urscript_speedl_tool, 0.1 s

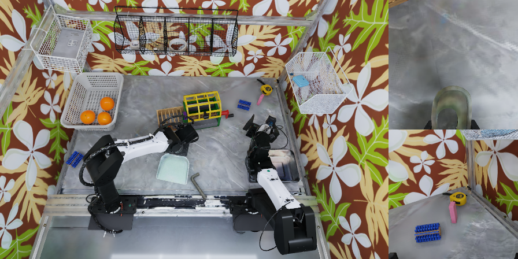R 319 779 483, 36 13 92, 92 13 -38, 92. L -55 918 411, 3 94 34, 98 3 -20, 26. Camera 981, 2 87 49, 100 -2 0

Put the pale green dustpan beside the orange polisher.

speedl(in_tool([0.000, 0.000, 0.000, 0.00, 0.00, 0.00]), a=5) # right
rq_move(0) # right
speedl(in_tool([0.078, 0.103, 0.029, -0.27, 0.00, 0.69]), a=5) # left
rq_move(255) # left
